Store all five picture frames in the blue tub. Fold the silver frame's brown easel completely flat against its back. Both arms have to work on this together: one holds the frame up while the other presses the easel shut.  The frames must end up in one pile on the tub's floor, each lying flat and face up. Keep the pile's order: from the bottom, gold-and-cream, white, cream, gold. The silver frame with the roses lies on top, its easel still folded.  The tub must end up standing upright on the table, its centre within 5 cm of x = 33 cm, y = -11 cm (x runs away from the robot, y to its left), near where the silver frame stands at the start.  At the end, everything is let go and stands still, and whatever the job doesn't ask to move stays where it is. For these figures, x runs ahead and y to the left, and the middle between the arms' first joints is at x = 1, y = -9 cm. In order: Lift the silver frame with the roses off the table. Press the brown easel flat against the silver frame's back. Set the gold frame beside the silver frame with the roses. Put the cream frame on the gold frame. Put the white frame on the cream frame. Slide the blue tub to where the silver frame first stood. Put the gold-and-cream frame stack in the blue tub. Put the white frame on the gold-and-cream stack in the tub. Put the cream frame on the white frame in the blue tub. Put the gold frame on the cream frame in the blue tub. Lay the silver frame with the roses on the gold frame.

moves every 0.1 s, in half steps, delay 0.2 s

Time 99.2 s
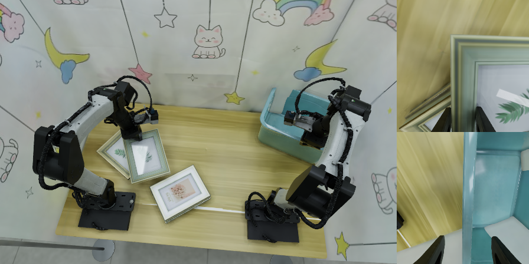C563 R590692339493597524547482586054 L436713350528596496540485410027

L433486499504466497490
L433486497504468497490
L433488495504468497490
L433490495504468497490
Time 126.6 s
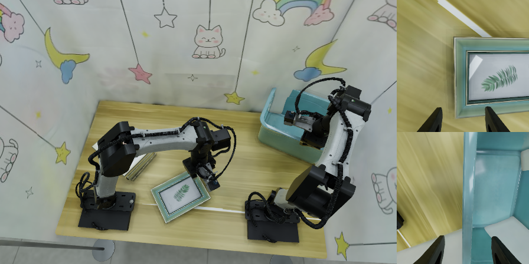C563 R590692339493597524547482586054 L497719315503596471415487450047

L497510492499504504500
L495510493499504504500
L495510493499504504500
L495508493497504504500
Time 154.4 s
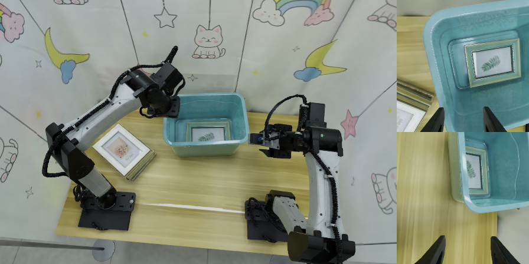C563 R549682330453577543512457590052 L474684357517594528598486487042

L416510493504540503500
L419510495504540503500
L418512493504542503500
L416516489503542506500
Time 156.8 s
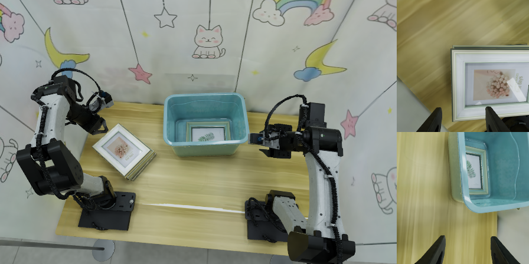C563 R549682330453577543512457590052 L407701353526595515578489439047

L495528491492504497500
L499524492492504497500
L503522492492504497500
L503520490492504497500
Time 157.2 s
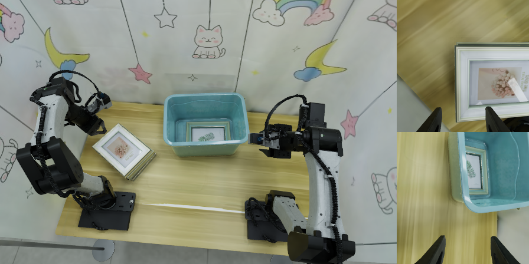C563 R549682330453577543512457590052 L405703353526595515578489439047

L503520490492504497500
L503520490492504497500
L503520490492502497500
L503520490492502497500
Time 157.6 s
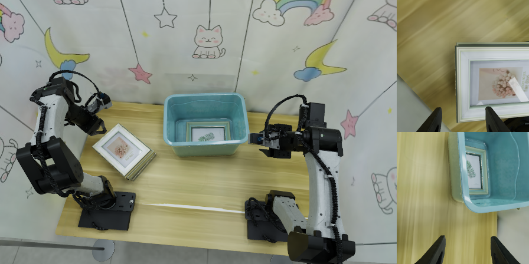C563 R549682330453577543512457590052 L405703353526595515578489438047

L503520490492502497500
L503520490492502497500
L505520489492502497500
L505520489490502497500
L503518490492502497500
L503514492494502497500
L503512492494502499500
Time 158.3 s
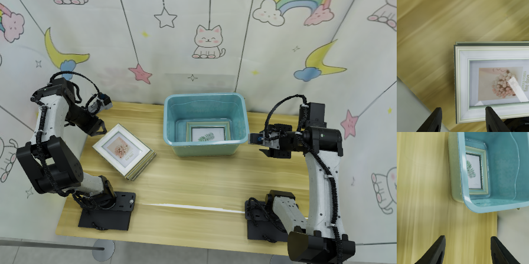C563 R549682330453577543512457590052 L405704352526596514578488438047

L503512492494502499500
L503512492494502499500
L503512494494502499500
L503510494494502499500
L501510494
L501508494
L501508494
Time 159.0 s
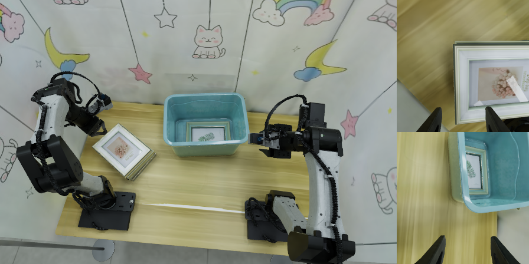C563 R549682330453577543512457590052 L405704352526596513578487438047

L501508494
L501508494
L501508494
L501508494
L501504494
L501502496
hold
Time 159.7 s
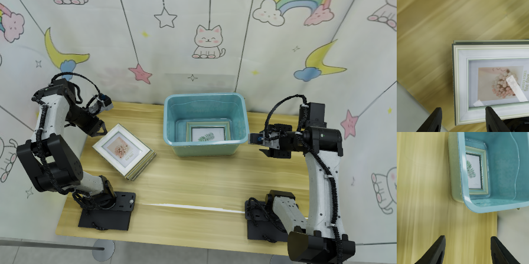C563 R549682330453577543512457590052 L406705352527596512577486438047

hold
hold
hold
L501500496
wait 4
L499524496
L499546496
L498564498
L495562511
L492544519510500503500
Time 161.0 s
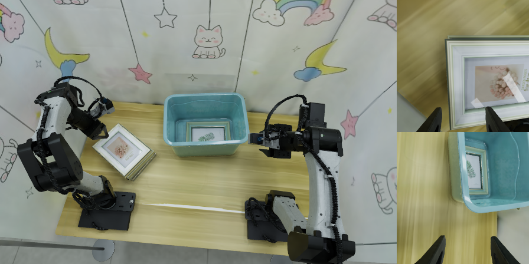C563 R549682330453577543512457590052 L406710349528596508577483438047

L491534523511500505500
L493534521510500503500
L492524517506500503500
L492520517508500503500
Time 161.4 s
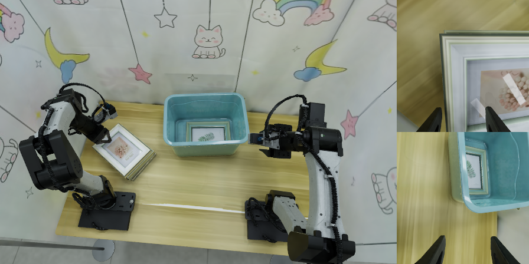C563 R549682330453577543512457590052 L407717349528596508577483438047

L492516519508500503500
L494520513506500503500
L494516513506500501500
L495514511
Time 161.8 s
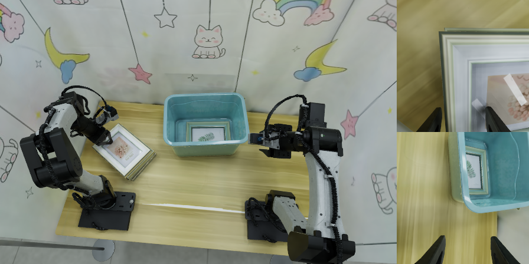C563 R549682330453577543512457590052 L406720349528596509577483438047

L495514511
L495514511
L495514511
L495514511
L495514511
L495514511504500501486
L495514511504500501486
L491514511504500503476
L489512510505500505483
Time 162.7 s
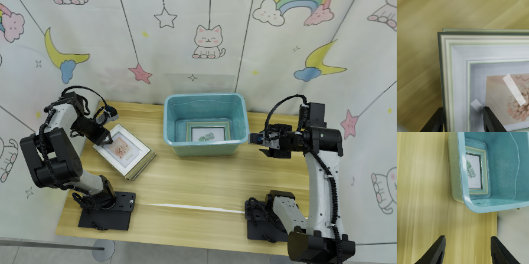C563 R549682330453577543512457590052 L407720350529595510577483438036

L491514507503502506490
L491514505501502506492
L493514505501502504492
L492512503501502504492
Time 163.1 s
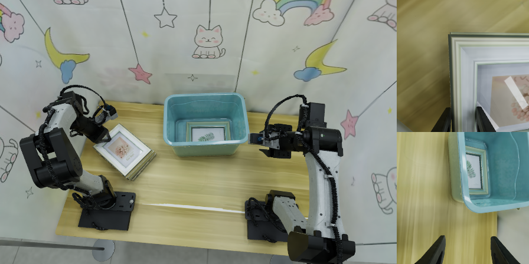C563 R549682330453577543512457590052 L406720350529595511577484438027

L492512503
L493512505
L493504505
L494494503501502506473
L494494503
L492494503
L492494503
L492494503
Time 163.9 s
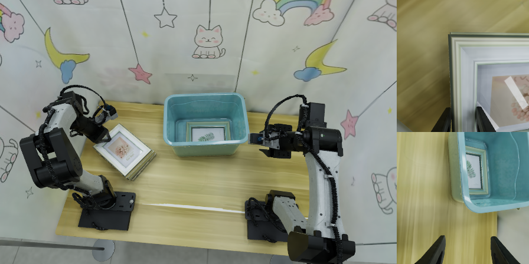C563 R549682330453577543512457590052 L406720350529595511577484438027

L492494503
L492494503
L492494503
L494494503
L494496503
L494496503
L494496503
L494496503
L494496503
L494496503
L494486503
L494476503
L496458503504498501490
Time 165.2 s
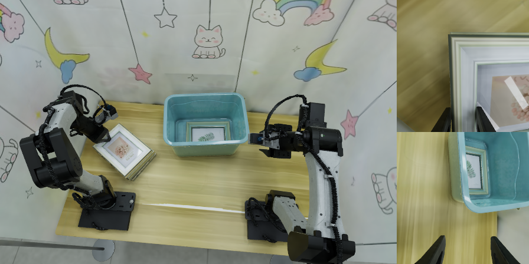C563 R549682330453577543512457590052 L406720350528595511577484438027

L504442501504496497490
L510416499507492493490
L514398496509488493490
L517386492511482490490
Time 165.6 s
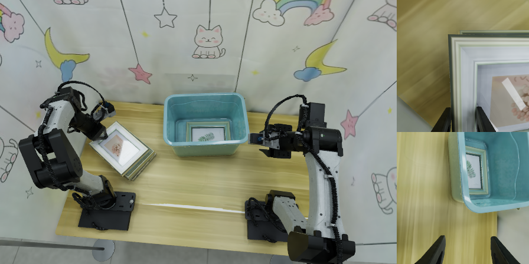C563 R549682330453577543512457590052 L403713352523597512577489437027

L520384487511478490490
L526388486511472488490
L532390486512470486490
L545398488510468485490
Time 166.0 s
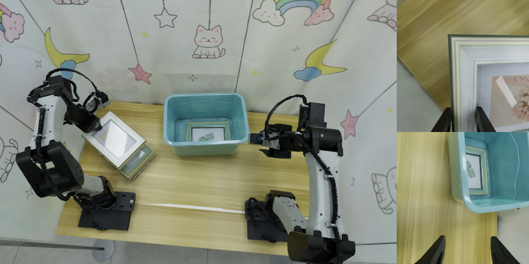C563 R549682330453577543512457590052 L403696353520596521580497441027

L555406493510468485490
L574424496508466485490
L585438499506462485490
L562458498504468485490
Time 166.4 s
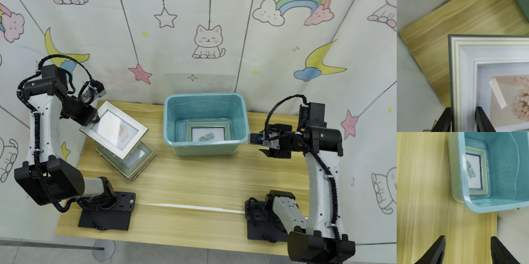C563 R549682330453577543512457590052 L410683353518594529586499448027

L563468504504464485490
L566474509502462486490
L566476511504470487490
L573476516508468485490
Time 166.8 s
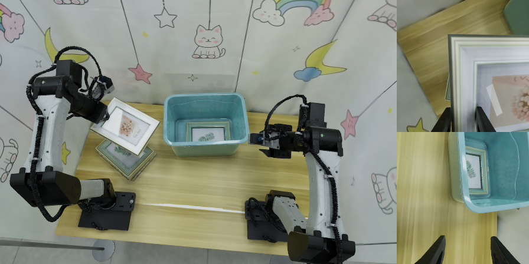C563 R549682330453577543512457590052 L421679352516595528590497456027

L575480520506464485490
L572482523508468487490
L579482530510468485490
L582484537510464485490
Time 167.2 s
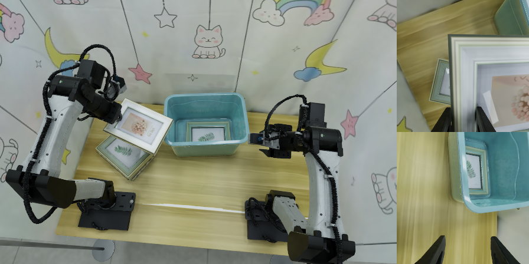C563 R549682330453577543512457590052 L433678350515595527592497462027

L576484540510466485490
L585484543512466482490
L588484543512464482490
L582482541512468482490
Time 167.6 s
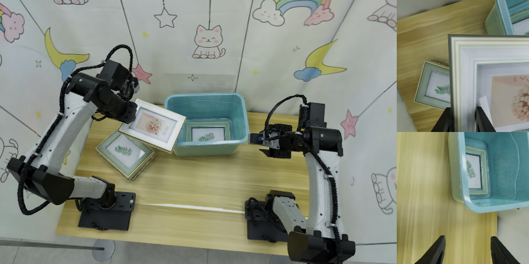C563 R549682330453577543512457590052 L443679351512596527595497470027

L590482540511468480490
L592482540509466481490
L584482539511468480490
L594486536509470481490
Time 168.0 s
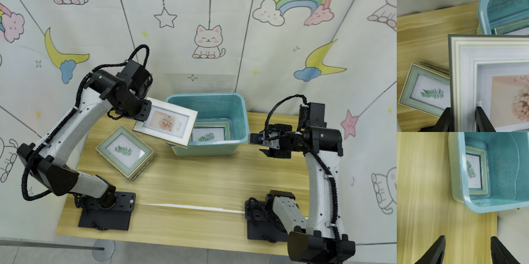C563 R549682330453577543512457590052 L454679352510596527597497477027

L595488534508468481490
L587486533508470481490
L589494528506470481490
L588500526506468483490
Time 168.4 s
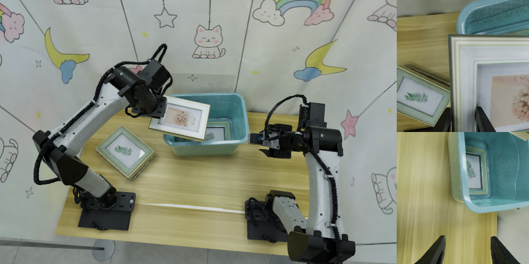C563 R549682330453577543512457590052 L468678355509595529599495486027

L578498526506472483490
L580514524504474483490
L576526524502472484490
L574544526502474484490
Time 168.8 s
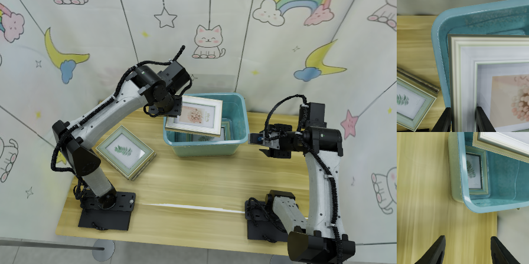C563 R549682330453577543512457590052 L478680356508595529600494493027

L574560526502478482490
L556544525504482481490
L543556522502484484490
L539570521500486484490
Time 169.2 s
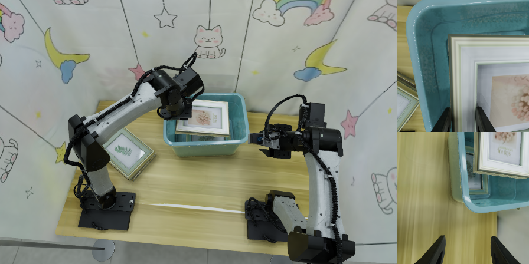C563 R549682330453577543512457590052 L485687356505596527600494500027

L537566519500488486490
L535576518500490484490
L537578519502490482490
L534568516502492482490
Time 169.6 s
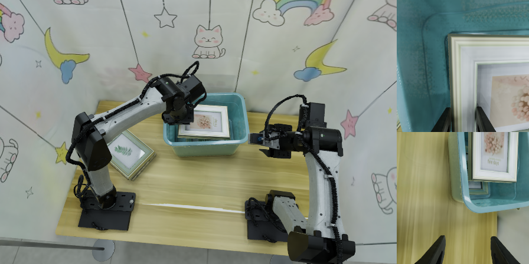C563 R549682330453577543512457590052 L486697357503597525600496503027

L535570518504492481490
L539574519505492479490
L535566518503492479490
L534566516504492481490
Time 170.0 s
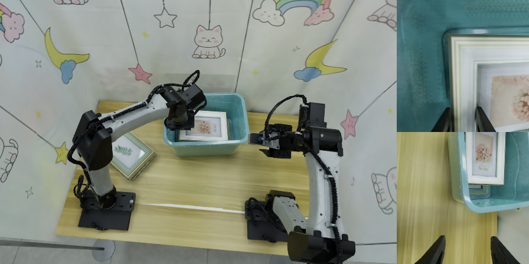C563 R549682330453577543512457590052 L486708357503597525600496503027

L537556519503492479490
L535556518504492481490
L530552514502492482490
L528546512502492484490
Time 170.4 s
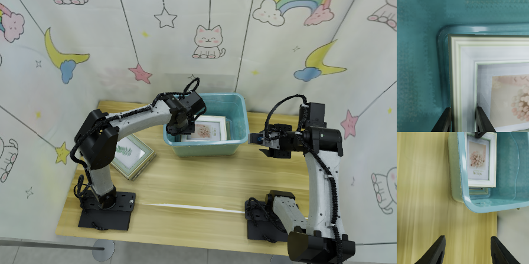C563 R549682330453577543512457590052 L486719357503597525600496503027

L528538512502492482490
L528532512502492484490
L526526511502492484490
L523526509500492486490
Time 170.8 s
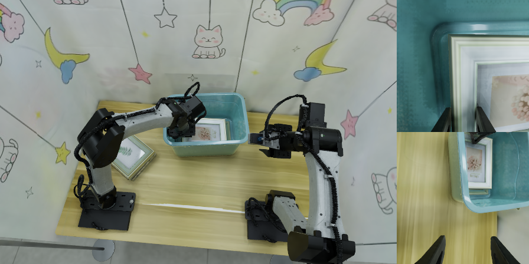C563 R549682330453577543512457590052 L487724358505597526600494503027

L519530508500492486490
L517534506500492488490
L515536504498492488490
L512532502497492490490
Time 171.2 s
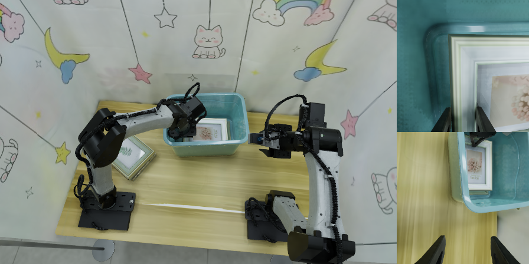C563 R549682330453577543512457590052 L488725358507596527600492503027

L510528501497492492490
L508526499495492493490
L506526499495494495490
L506524497495494495490
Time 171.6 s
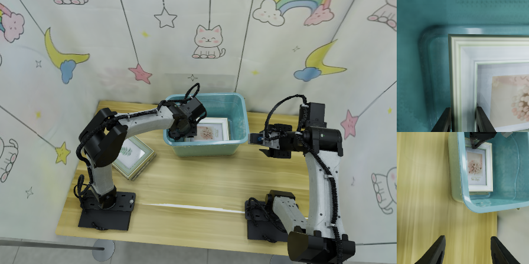C563 R549682330453577543512457590052 L489726359508596528599490504027

L506524497495494495490
L506524497495494495490
L506524497495494495490
L506524497495494495490
L504522497495494495490
L502518498496496497490
L497514496
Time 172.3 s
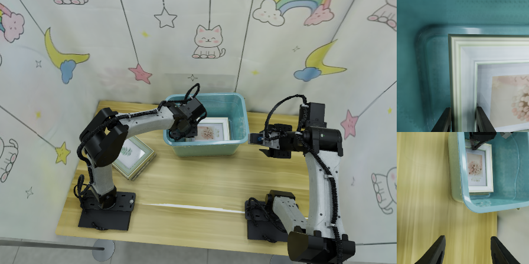C563 R549682330453577543512457590052 L490727359510596528599488505027

L495510495
L495510495
L493510495
L493508495
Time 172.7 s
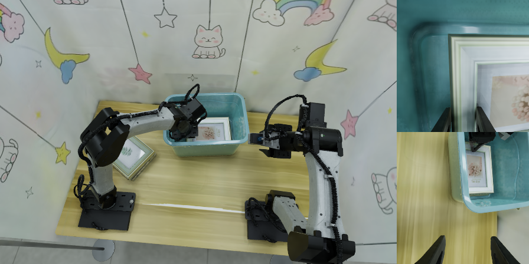C563 R549682330453577543512457590052 L491728359511596527599487506027

L493508495
L493508495
L493508495
L493508495
L493508495
L493508495
L493506495498500502514
L494502497499500504511
L494498497499500504510
L498490498
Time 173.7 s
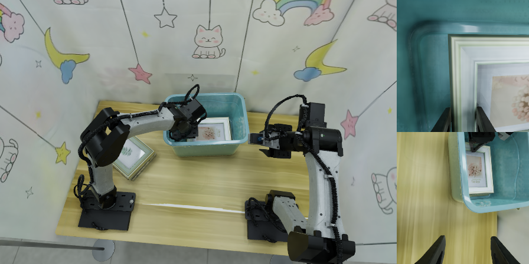C563 R549682330453577543512457590052 L491729359511596527599487506038

L504452499
L508412501
L517366504504500499500
L523336507508498497500
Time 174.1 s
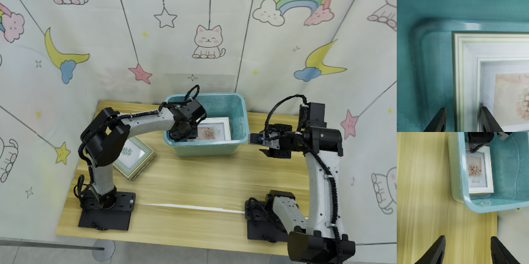C563 R549682330453577543512457590052 L490728358510596525599488507038

L518324502510498497500
L511320492510500501500
L486326488512500502500
L466334486513502504500
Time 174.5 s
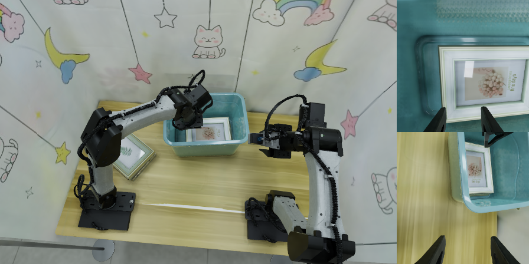C563 R549682330453577543512457590052 L497705361513595528599485506038

L427386484507512509500
L403420483507522507500
L389444483507530507500
L387456485506534503500
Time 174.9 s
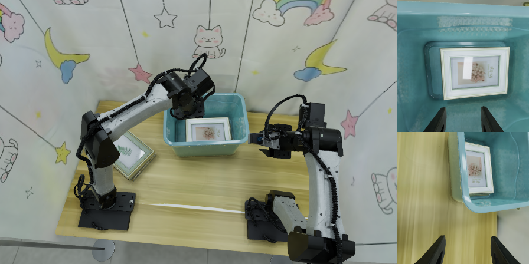C563 R549682330453577543512457590052 L493689360512595530599486502038

L401460485508538497500
L411468484507542495500
L442468490509536493500
L449466495511536490506
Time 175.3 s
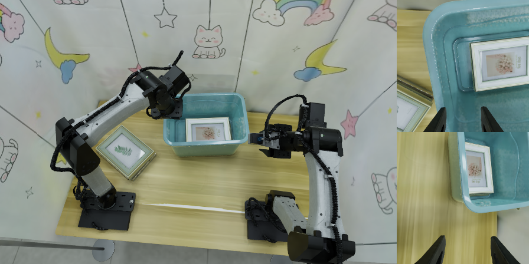C563 R549682330453577543512457590052 L473689357510596525599492492038

L445468495513538490506
L427472494513540490500
L445466497515534490500
L451464497515536488500
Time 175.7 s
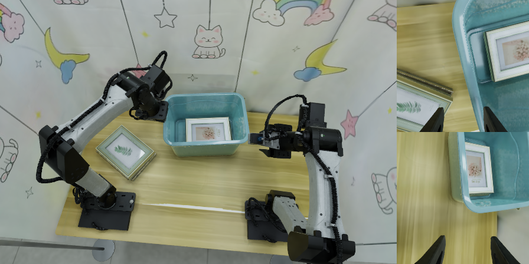C563 R549682330453577543512457590052 L460690356512597521598492480043

L447470495515540490500
L428476492513542490500
L445472493513536492500
L448472489513538492505
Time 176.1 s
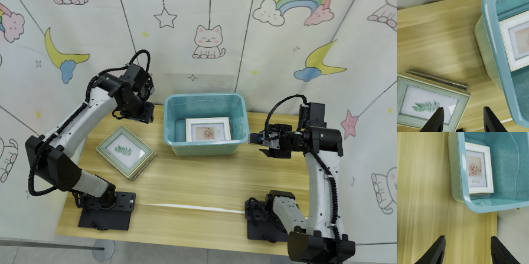C563 R549682330453577543512457590052 L451690356516597520595490471043

L443478483511542494505
L427484480509544495500
L445480481509538495500
L453488478509538495500
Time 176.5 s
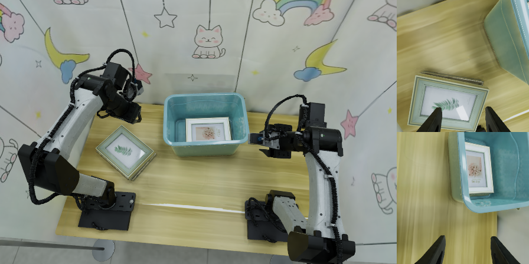C563 R549682330453577543512457590052 L436691357520596519591489459047

L450498476507538495500
L436508474507538495500
L451498480509532495500
L461508481507528495500
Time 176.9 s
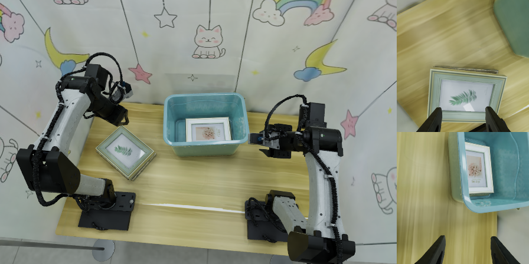C563 R549682330453577543512457590052 L425694355522596516586488450047

L464520485507522495500
L458532486505518495500
L465524495507514495500
L475518507512514496500
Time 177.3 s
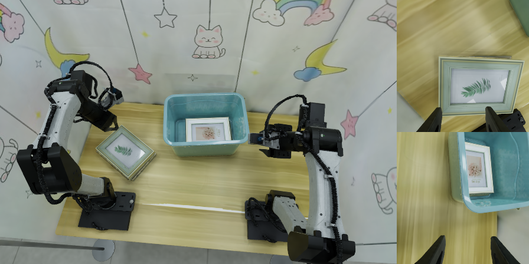C563 R549682330453577543512457590052 L415700351524597510582485445047

L480518513512514496500
L481518511512512496500
L483514510510510497500
L487508512512508496500
